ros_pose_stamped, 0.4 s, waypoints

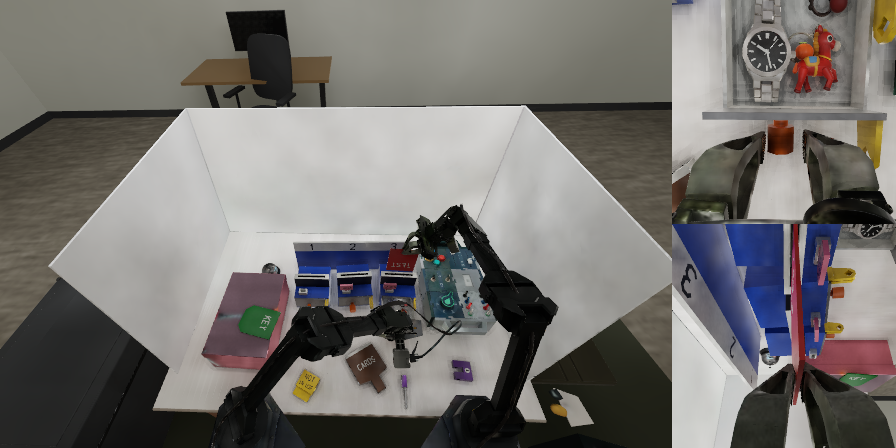R 470 -153 265, 3 57 -82, -100 5 -1, 3. L 289 -132 39, 26 -10 -96, -3 -100 9, 31. Camera -123 36 1010, 69 4 -72, 3 -100 -3
right_pose: {position: {x: 0.4703, y: -0.1528, z: 0.2646}, orientation: {x: -0.659, y: 0.690, z: 0.205, w: 0.219}}
right_gripper: {position: 0.0029}
left_pose: {position: {x: 0.2893, y: -0.1320, z: 0.0395}, orientation: {x: 0.990, y: -0.008, z: 0.130, w: 0.048}}
left_gripper: {position: 0.0307}

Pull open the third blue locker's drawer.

right_pose: {position: {x: 0.4700, y: -0.1528, z: 0.2646}, orientation: {x: -0.660, y: 0.689, z: 0.205, w: 0.218}}
right_gripper: {position: 0.0000}
left_pose: {position: {x: 0.2904, y: -0.1308, z: 0.0367}, orientation: {x: 0.990, y: -0.010, z: 0.130, w: 0.045}}
left_gripper: {position: 0.0042}
